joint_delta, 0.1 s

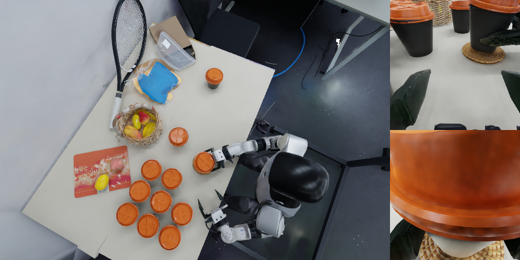R joints -11 -14 29 -18 11 17 12, 275 34 48, 68 71 -19, 72 -69 -1, 68. L joints 16 2 33 -26 -9 5 -69, 199 155 53, 78 -60 -17, -61 -79 1, 81. Camera 277 126 955, 11 -24 -96, -91 -41 0

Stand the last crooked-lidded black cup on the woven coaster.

R504501504531497464507489 L483509472499517506496501
